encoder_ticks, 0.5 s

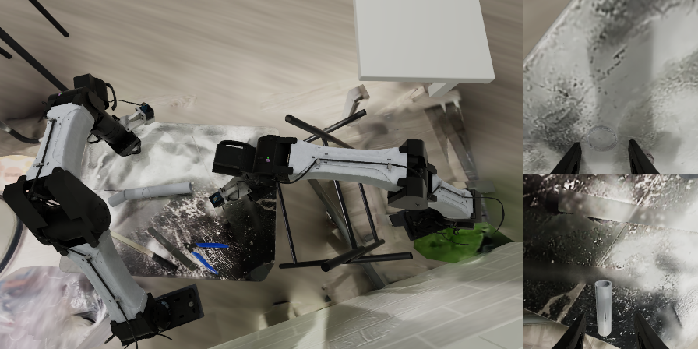R joints 63 145 135 -68 -2 -41, 241 81 67, 6 21 -98, 97 22 10, 47. L joints -3 142 120 -69 0 60, 473 373 14, -2 1 -100, -89 -45 1, 45. Camera 101 90 749, 22 -7 -97, -32 -95 0
2762,3694,3581,1272,2021,1583,47,2009,3669,3414,1268,2043,2727,45

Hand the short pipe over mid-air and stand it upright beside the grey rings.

2759,3712,3597,1247,2014,1575,46,2004,3666,3410,1270,2043,2726,45
